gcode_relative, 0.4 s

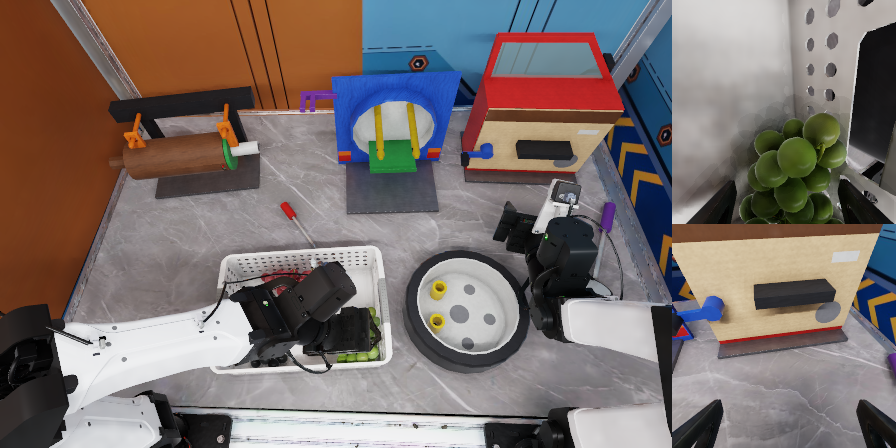R 384 -336 92, 91 -22 -34, -23 -97 -1, 99. L 159 -4 44, 9 -53 -84, -3 -85 53, 73. Camera -5 -11 720, 50 7 -86, 3 -100 -6

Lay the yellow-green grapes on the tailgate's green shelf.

T2 G91 G1 X-0.8 Y1.1 Z1.1 A0.2 B-0.1 C0.2 S73.2
